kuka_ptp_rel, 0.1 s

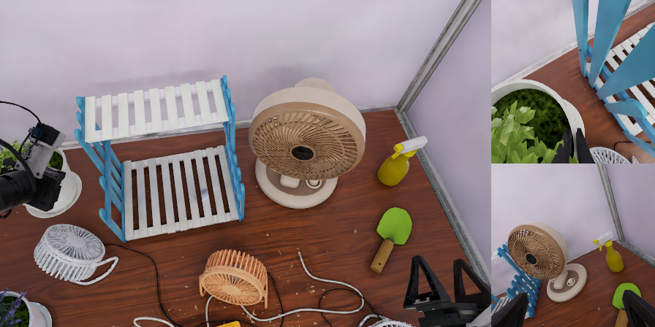R joints 2 10 19 -9 10 25, 234 -325 257, 99 -13 0, -12 -90 -42, 93. L joints 7 120 116 -48 18 34, 549 312 196, 60 -25 -76, -51 -85 -14, 5. Camera 161 12 807, 49 -10 -86, -19 -98 1

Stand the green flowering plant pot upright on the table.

L: PTP_REL {A1 0.23, A2 1.54, A3 -0.34, A4 1.59, A5 0.72, A6 0.89}
L: GRIP(0.0)
